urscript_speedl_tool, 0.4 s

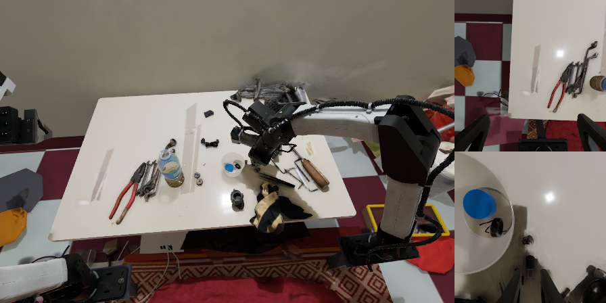R 96 652 404, -22 97 11, 45 0 89, 20. L -442 385 299, -5 89 45, 99 0 12, 94. Camera 691, 0 83 56, 100 0 0

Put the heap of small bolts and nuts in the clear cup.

speedl(in_tool([0.003, 0.002, 0.035, 0.01, -0.01, 0.01]), a=5) # right
rq_move(190) # right
speedl(in_tool([0.000, 0.000, 0.000, 0.00, 0.00, 0.00]), a=5) # left
rq_move(0) # left
